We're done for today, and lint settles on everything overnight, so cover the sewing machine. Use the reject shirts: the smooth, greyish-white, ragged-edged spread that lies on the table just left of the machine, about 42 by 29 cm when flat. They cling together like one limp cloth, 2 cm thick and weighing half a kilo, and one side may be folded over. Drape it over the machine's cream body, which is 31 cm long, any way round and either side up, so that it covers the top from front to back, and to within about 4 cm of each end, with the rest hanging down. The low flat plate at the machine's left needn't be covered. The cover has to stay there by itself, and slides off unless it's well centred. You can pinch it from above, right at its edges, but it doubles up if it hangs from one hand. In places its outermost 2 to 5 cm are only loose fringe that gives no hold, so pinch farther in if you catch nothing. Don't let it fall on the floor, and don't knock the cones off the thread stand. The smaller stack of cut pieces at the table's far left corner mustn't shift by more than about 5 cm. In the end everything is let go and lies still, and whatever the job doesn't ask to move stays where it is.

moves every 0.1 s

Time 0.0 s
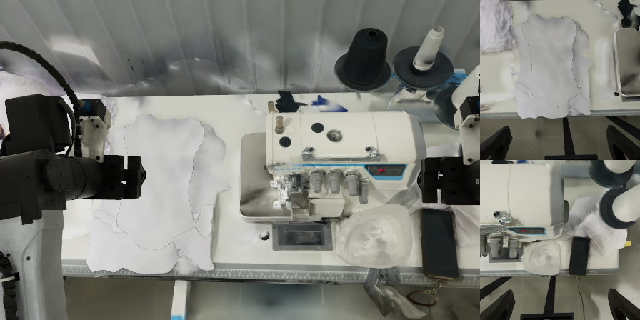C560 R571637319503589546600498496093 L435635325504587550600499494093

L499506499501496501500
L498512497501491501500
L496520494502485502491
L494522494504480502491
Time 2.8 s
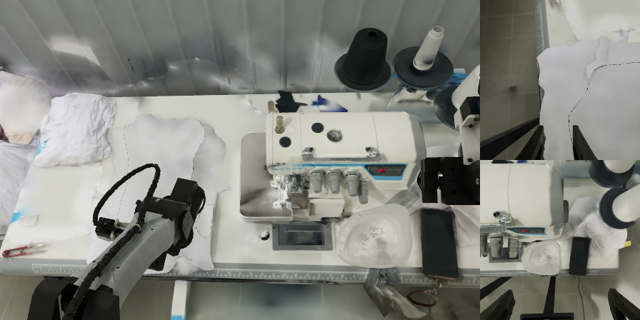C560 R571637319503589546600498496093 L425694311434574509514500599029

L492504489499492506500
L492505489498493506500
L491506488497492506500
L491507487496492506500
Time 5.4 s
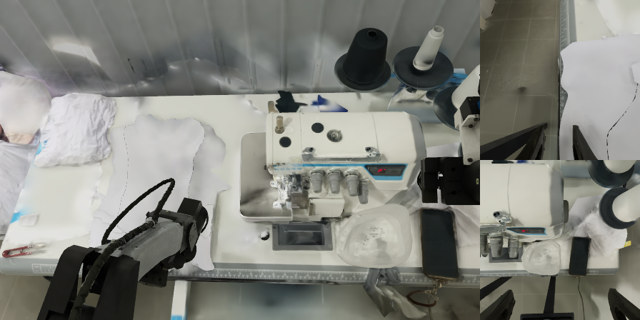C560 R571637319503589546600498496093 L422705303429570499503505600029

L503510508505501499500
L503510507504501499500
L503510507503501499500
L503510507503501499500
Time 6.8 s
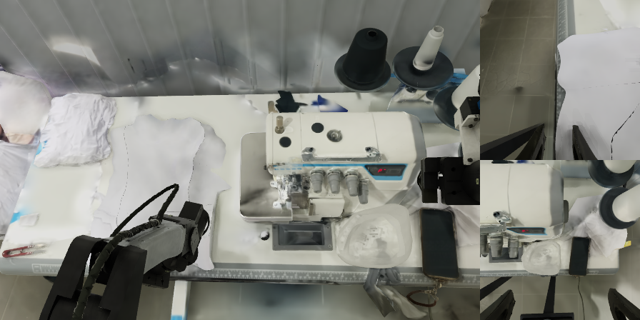C560 R571637319503589546600498496093 L422709305428570502504501600020

L503502505502500499471
L502502498499500498489
L502502497498500498493
L502502497498500498493
L502502497498500498493
L502502497
L502502497
L502502497
L501501497
L501501497
L501501497
L501501497
L501501497
L501501498
L501501498
L501501497
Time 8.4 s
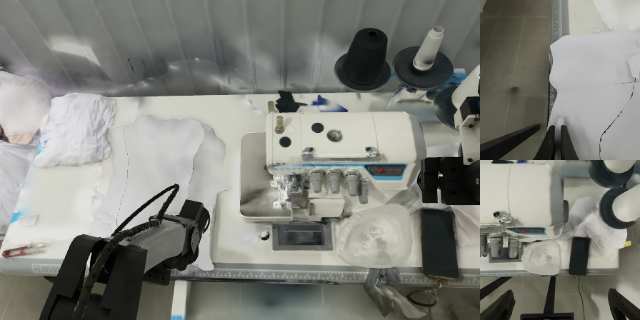C560 R571637319503589546600498496093 L422709306428570503504500600007

L501501498
L501501498
L501502498499499499515
L501503499499499499515
L501503499499499499512
L501503505
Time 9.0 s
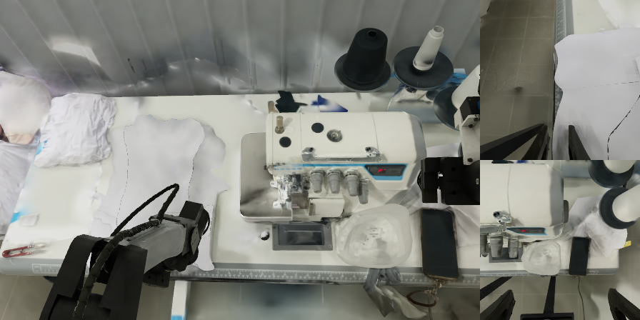C560 R571637319503589546600498496093 L422709304428570501504503600021

L501503505
L501503505
L502503505
L502503505
L502503505
L501503505
L501503505
L502503505
L502503505503500500479
L502503505503500500479
L500503500500500500492
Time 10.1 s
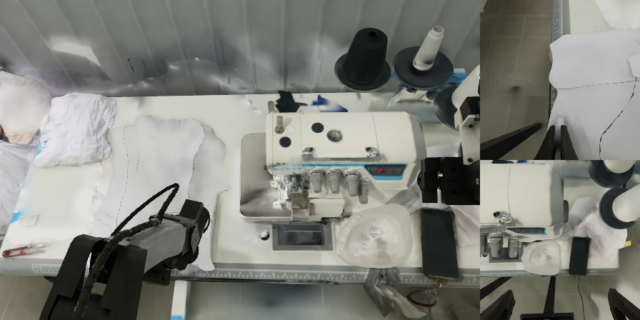C560 R571637319503589546600498496093 L422709305429570502504501600007

L499503500500500500493
L499503500500500500493
L500502500500500500493
L500502500
L500502500
L500502500
L500502500
L500502501
L500502500
L500502501
L500502501
L501501505
L501500510
L502500514
L502499516
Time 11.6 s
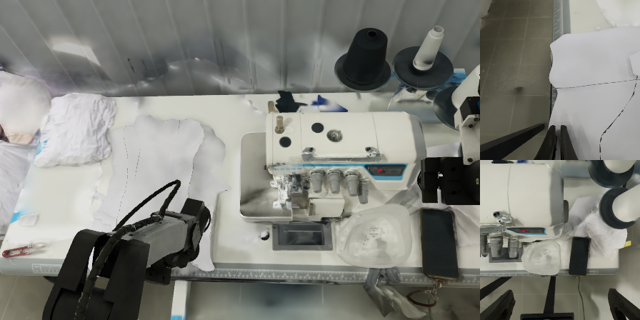C560 R571637319503589546600498496093 L422710305428570499504505600007

L502499519504500500494
L503499521506500499494
L503498524507500499494
L503498527508500499494
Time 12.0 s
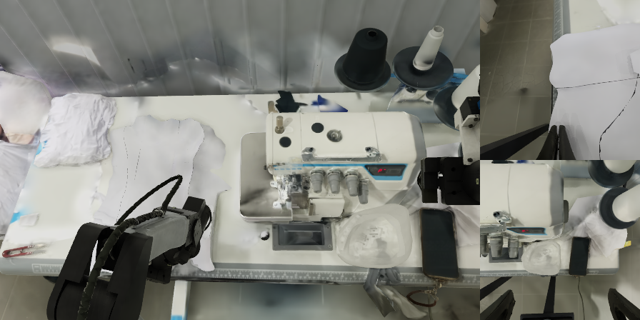C560 R571637319503589546600498496093 L423710306428570496504510599002

L503498527510500499500
L501496527511500500500
L501496527512500500500
L501496527512500500500
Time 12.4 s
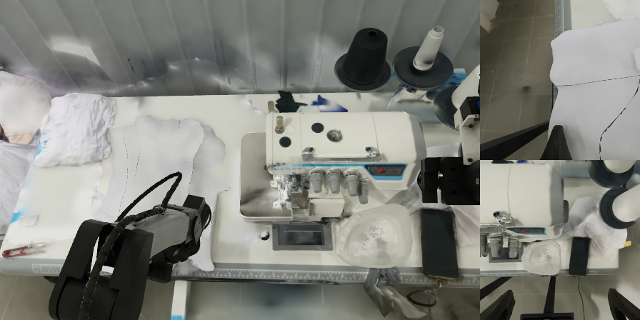C560 R571637319503589546600498496093 L423710306429570494504512599000

L501496527512501501500
L501496527512501501500
L502496527512501501500
L502497527512501501500
L502497527513501501500
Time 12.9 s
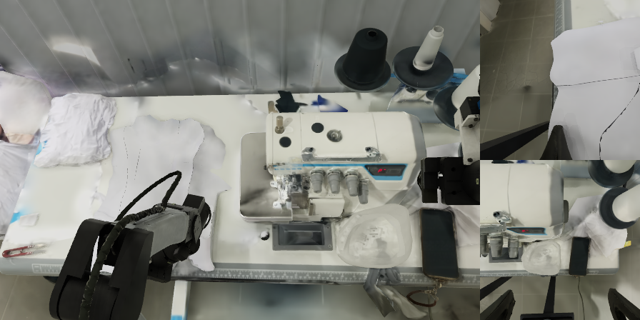C560 R571637319503589546600498496093 L423710306429570494503512599000

L502497527513501501500
L502497526513501501500
L501493518513501501500
L501489512513501501500
L501488508513501501500
L499486504514501501514
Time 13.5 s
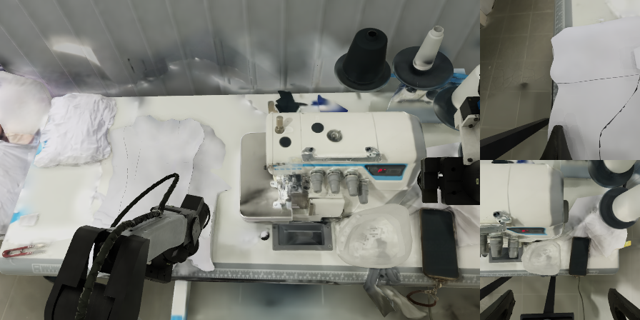C560 R571637319503589546600498496093 L424710305432573496503508600001

L497485501514501503507
L496485500513502504500
L496485504515502505500
L495486506516502505505
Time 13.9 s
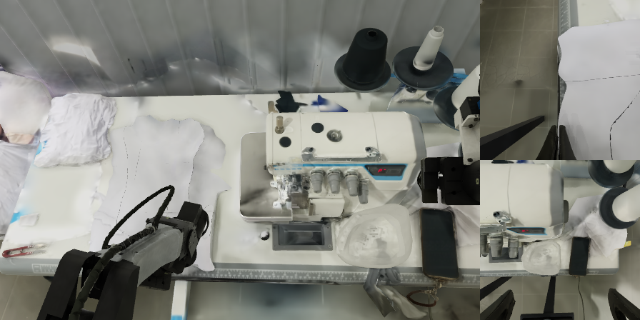C560 R571637319503589546600498496093 L424708302434575502504501600005

L495486507518502506509
L495485508519503506508
L495485509520503506509
L493483510521502507506
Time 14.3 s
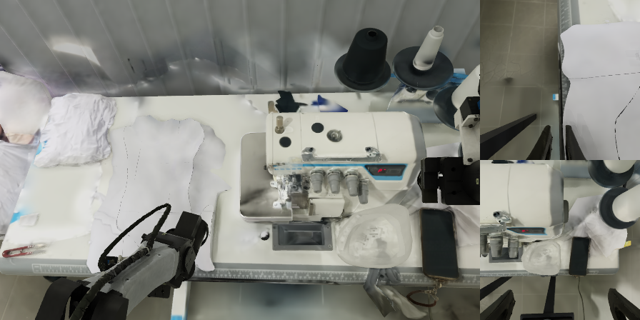C560 R571637319503589546600498496093 L425708300436576511506491599017

L492483510521502507508
L492482511521502508505
L492483511517501508500
L492483513514500509500
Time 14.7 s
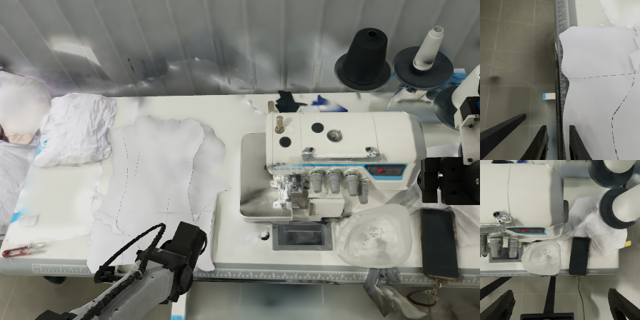C560 R571637319503589546600498496093 L425708300437575520508480598023

L492484513511499509500
L492485512510499509500
L492485511509499508500
L492485511509500509500
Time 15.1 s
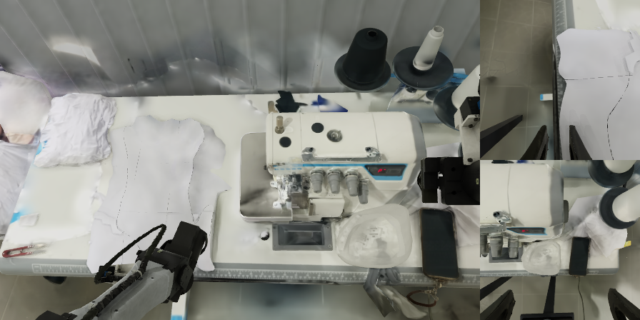C560 R571637319503589546600498496093 L425707300436574522508478597023

L492486510508500508500
L493488508507500507500
L494491505505499505500
L496494502503499504500
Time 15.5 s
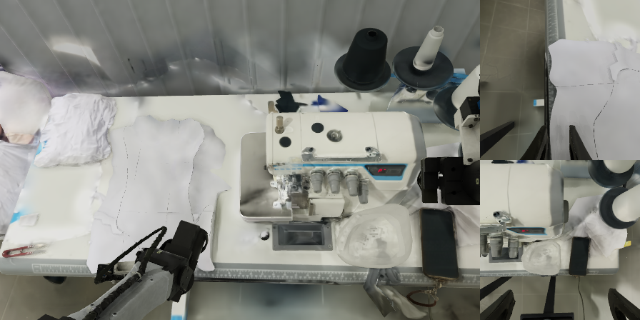C560 R571637319503589546600498496093 L424704303433569526509473596023

L498497501
hold
hold
hold
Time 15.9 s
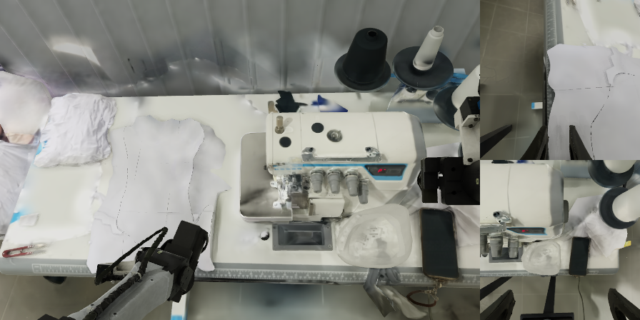C560 R571637319503589546600498496093 L423703303431567527509471595023

hold
L501506501
L501511502
L501514504
L501515504
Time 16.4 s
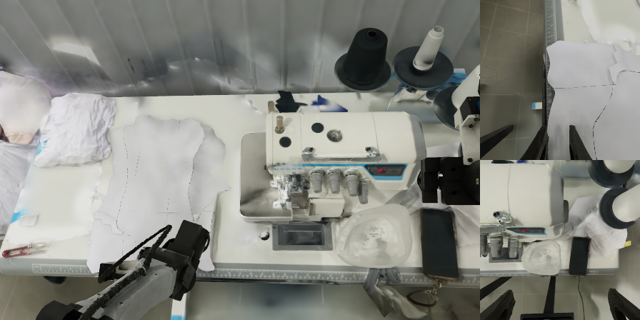C560 R571637319503589546600498496093 L423705303431567526509472596023

L501513503
L501509502
L500508502
L500510501
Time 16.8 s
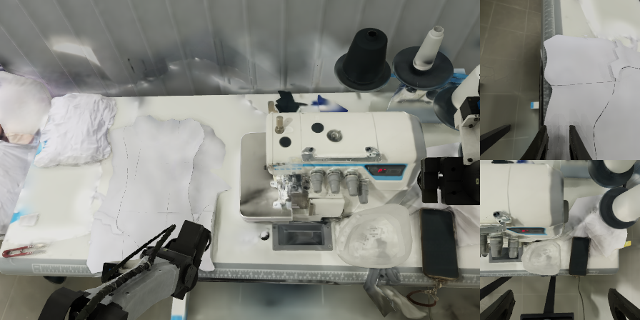C560 R571637319503589546600498496093 L424708305431567527509471595023

L500512501
L500511500
L500507500
L500506500
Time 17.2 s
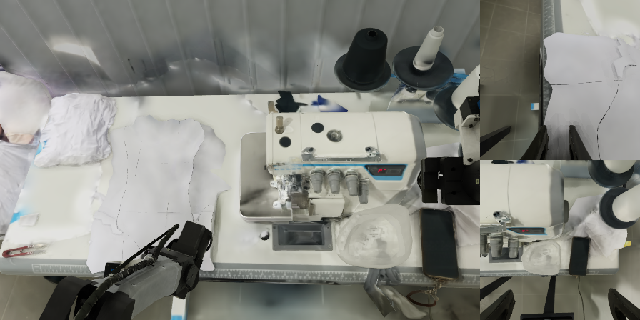C560 R571637319503589546600498496093 L423710305430566527509471595023

L500506499
L501506500
L501506500
L502506500
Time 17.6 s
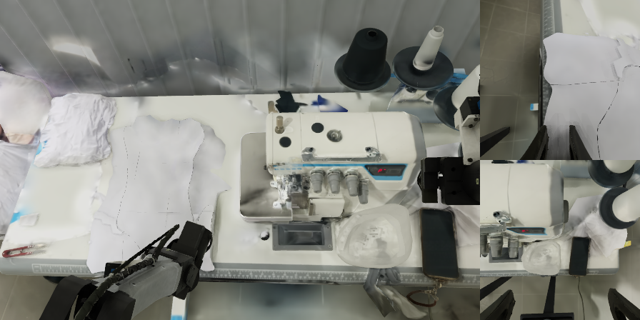C560 R571637319503589546600498496093 L423710305430566527509471595023

L502505500
L502505500
L502505499499501497477
L502505499499501498477
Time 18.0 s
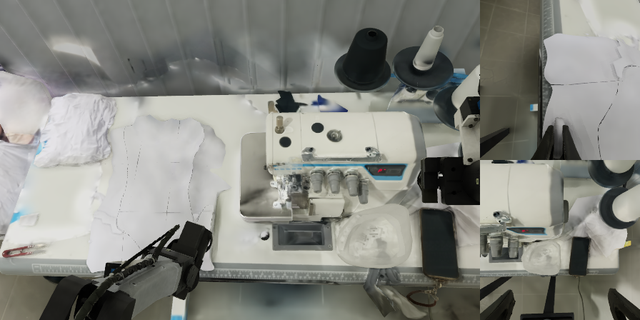C560 R571637319503589546600498496093 L423710305430566527510471595010

L502506498498501497490
L502505499499500497490
L502505499499500497490
L502505499499500497490
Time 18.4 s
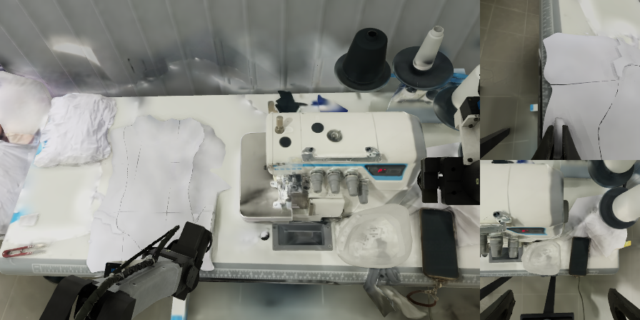C560 R571637319503589546600498496093 L423710305430566528510471595010

L502505499499500497490
L502505499499500497490
L502505499499500497490
L502505499499500497491
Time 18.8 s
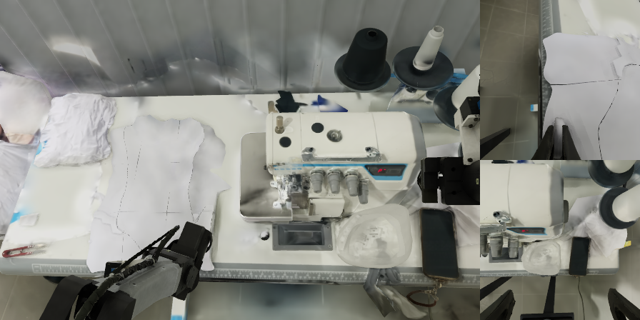C560 R571637319503589546600498496093 L423710305430565528511472595010

L502505499499499497491
L502505499500499497491
L502505499500499497491
R497500500 L503494501498499496491
R494501500501500501500 L504483502497499495491
R490501500 L505472504495499494491
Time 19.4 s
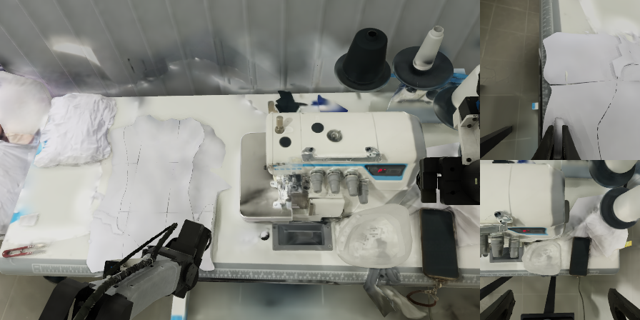C560 R570637319503589546600499496093 L424708305431568526510473596010

R488502500503500501500 L505463505495499495491
R485500500504501501500 L505456506494499496491
R484499501505502501500 L504452505494499497491
R481498502506502500500 L502449503493499498491
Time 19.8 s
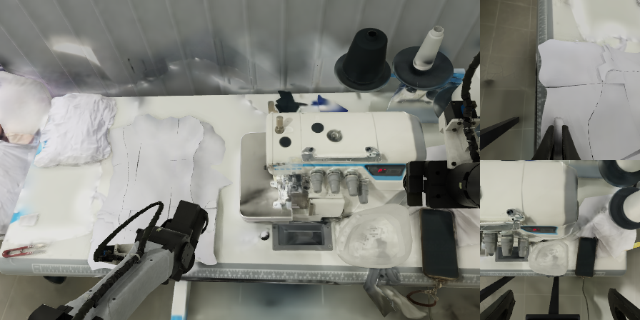C560 R565638319501588547600500497093 L426697308435573522508478597009

R479500502507502500500 L501448500493500499491
R484500502506503500500 L500459496492500500491
R484499503507503500492 L499460491490501500491
R482498504507504499492 L497458487487501501491
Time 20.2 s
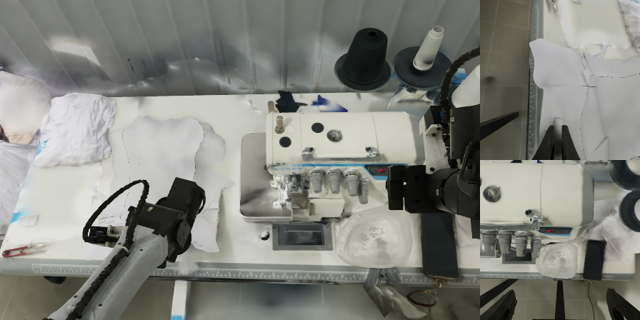C560 R558639319500586550600501499088 L428684312438575521507479597009

R482499504506503499500 L495460486487501502491
R478499504507504500495 L491457486486503503491
R474500504508505500495 L487457485484505504491
R474500504508504500500 L486458487486506504491
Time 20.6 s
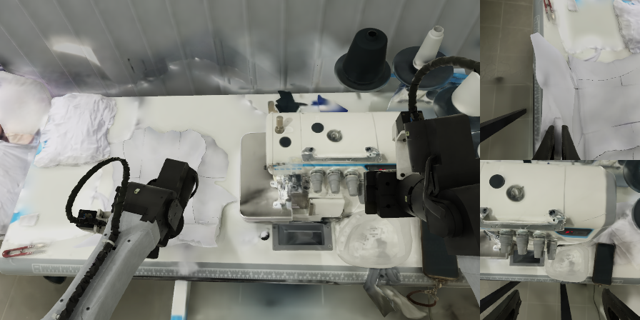C560 R548641319500585553600500501081 L428673313440578518510485598009

R472499505509505500493 L483458489487509505491
R470499506510506499493 L480460489487512505491
R470499506510505499500 L479462490489512505491
R469500506509506500493 L477462492491514505491
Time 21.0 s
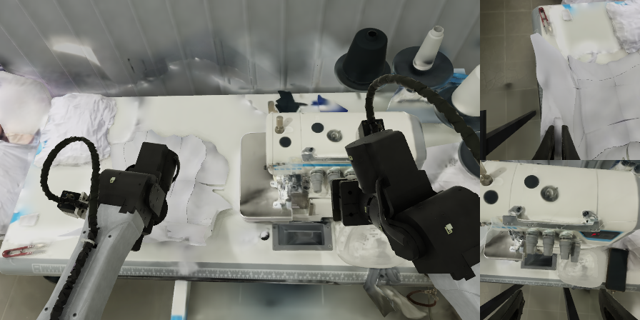C560 R536642318499581558600499503073 L424664314441579516519494598009

R469500508509507500493 L477463493493516505491
R468502508508506500500 L478465495494516505491
R467504509507506500493 L478469498496518505491
R466504509507506500493 L477472502498520504491
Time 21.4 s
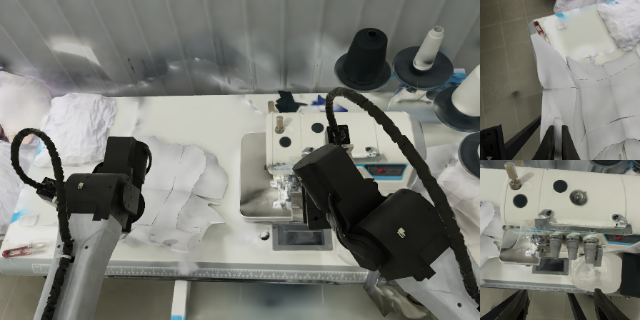C560 R523644319500579562600498503064 L417659314443580519532500595009

R469503508507505501500 L479476504500519504491
R467501508507505501494 L479477506501520504491
R465498508508505502494 L480480509502521504491
R467497508508504502500 L481483509502519504491
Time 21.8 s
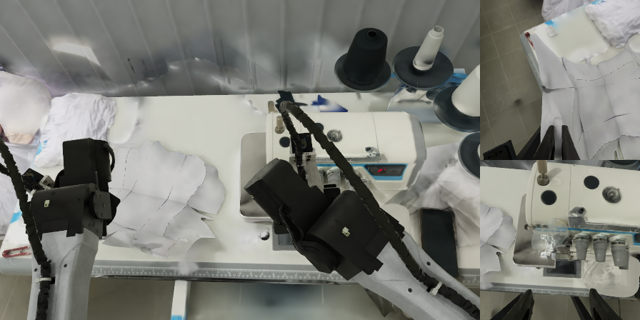C560 R511648319500577563600496504057 L411656314447581526547502588009

R465496509508504503494 L481484510503520504491
R464495509508504503494 L481483513503521504491
R467494509508504503500 L483483512504519503491
R465499510507503502500 L484482516505521504491
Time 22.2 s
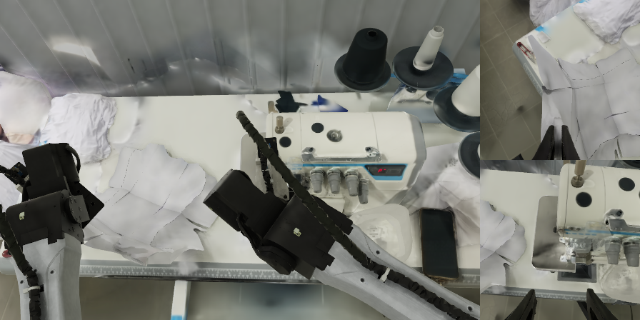C560 R499650320500576566600497504051 L405656316453582532560503580009

R465502511507503502500 L484481519506522504492
R469500511506503502500 L486481518506520504492
R468504513506503502495 L486482522506521504492
R468505515506503502495 L486481525507522504492
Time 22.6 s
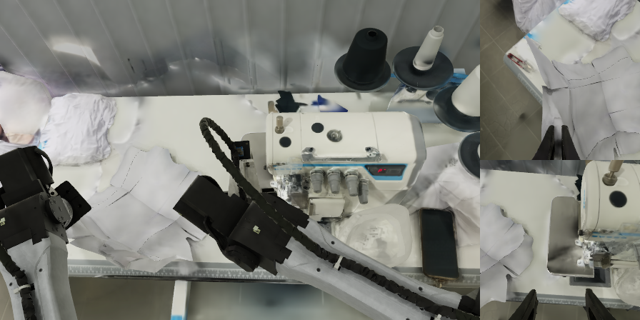C560 R489654323500574567600497504048 L400656319460583539573503569009

R472504514506503502500 L488480524507520504492
R470508515505502502500 L488476526508521504492
R468509516505502502500 L487474529509523504492
R471506515505502502500 L488474526509520504492
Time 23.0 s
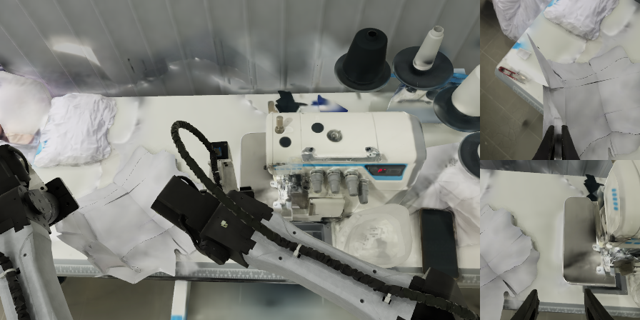C560 R479659327500574567600497503047 L396657323469584544583501556009

R471511516504502502500 L488477527509520505492
R471515517504502501500 L489477529510521505492
R474513517504502501500 L489476528510519505492
R474518519504502501500 L488478529510519505492
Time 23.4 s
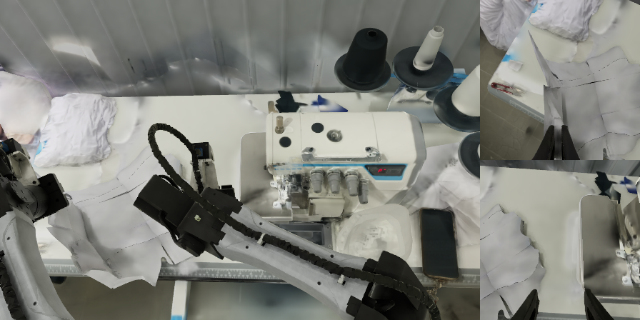C560 R471666331500574567600497503047 L393658328478585548591500542009

R476521520505502501500 L488478530511520505492
R477520521505502502500 L488478529511519505492
R479524523505502501500 L489479530511518505492
R480525525505502501500 L490480531511518505492
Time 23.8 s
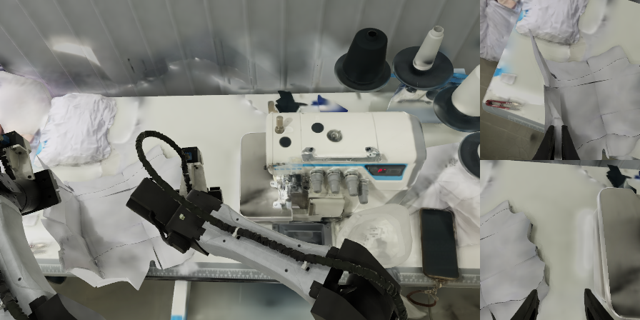C560 R464676335500574567600497503047 L390661333487585551596498528009

R482522524505501502500 L490479530511516505492
R483523525504501501500 L489480529511515505492
R485521525504501501500 L490479527512514505492
R485519523504501501500 L490478526512513505492
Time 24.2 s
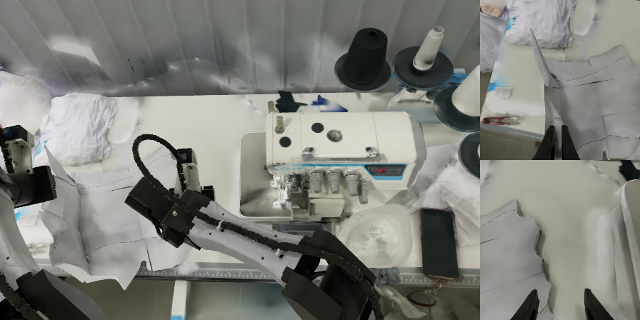C560 R460685341500573568600498502047 L387663338494585553599497516009

R488517519503500501500 L491477524512512505492
R489513515503500501500 L492476523512510505492
R491509514503500501500 L493475521511509505492
R491507512 L494475519511508505492
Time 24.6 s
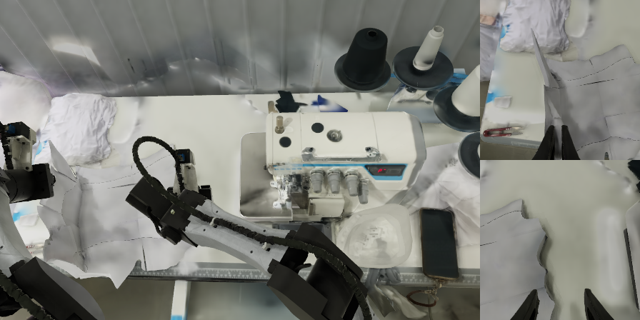C560 R457691344500573569600499502047 L386664341498584554600497509009

R493506511 L494475518511507504492
R494506510 L494476516511506504492
R494507510 L494476516510505503492
R494507510 L494476516510505503491
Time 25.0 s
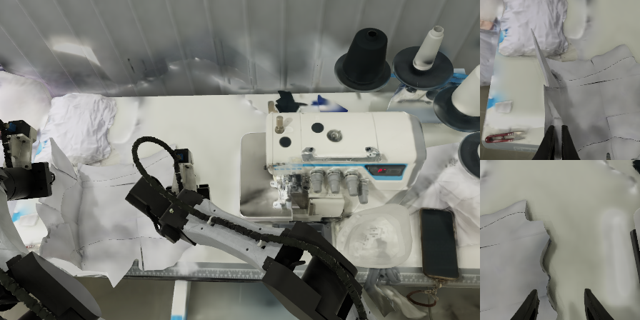C560 R456693346499572569600499502047 L385665342500584554600497505009

R495507509 L495475516510505503492
R496504507 L496475514510504503492
R497502506 L497475513510503503492
R497500506 L497475512510503503491
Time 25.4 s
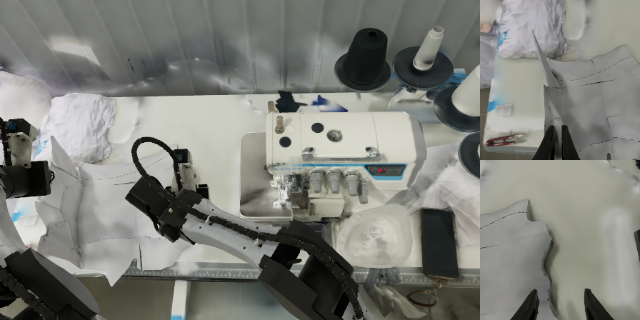C560 R455694346500572569600499502047 L385665343500584555600497503009

R498501505 L497475512510503503492
R498501505 L497475512510502503491
R499502505 L497477511509502503492
R499501504 L498483508507501502492
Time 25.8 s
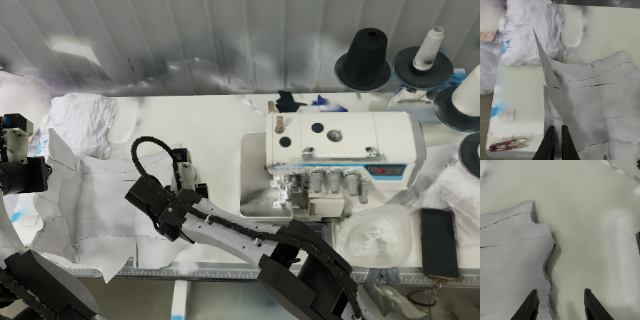C560 R455694347499572569600499502047 L385661345501581559600498501009

R500500503 L498488505505501502491
L498492503503500502491
L498494501
L499495500
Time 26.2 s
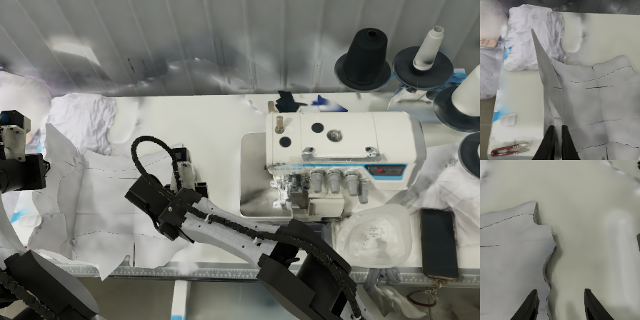C560 R455694348499572570600499502047 L384660346501579561600498501009

L499496500
L500496500
L500497499
L500497499
